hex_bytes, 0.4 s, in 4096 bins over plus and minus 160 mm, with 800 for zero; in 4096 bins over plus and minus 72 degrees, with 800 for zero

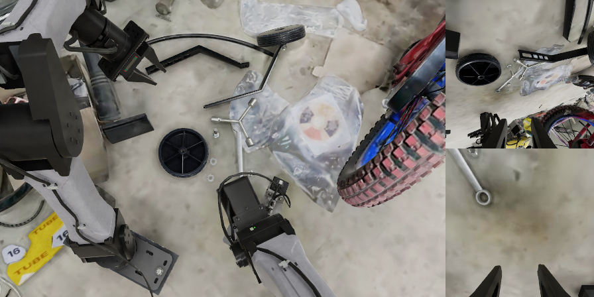R 63 768 25, 5 100 9, 90 0 -43, 41. L -131 662 325, 56 82 -14, 64 -31 70, 27. Camera 851, 0 97 26, 100 0 0

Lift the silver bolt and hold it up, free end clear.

9AE6608597FD7D680290087A80385A7CE79B746B70
